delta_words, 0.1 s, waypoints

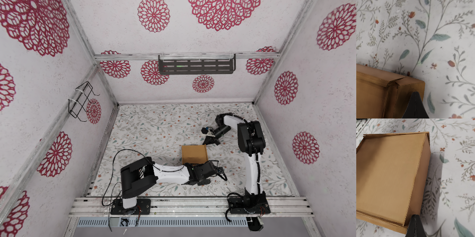R 152 851 472, -72 61 -33, -25 21 94, 0. L 140 855 288, 42 83 36, 19 31 -93, 0. Camera 891, -2 78 63, 100 2 0

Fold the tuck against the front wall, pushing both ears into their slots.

R left 1 up 3 away 1 tipaway 1 L left 3 down 3 away 7 tipleft 1
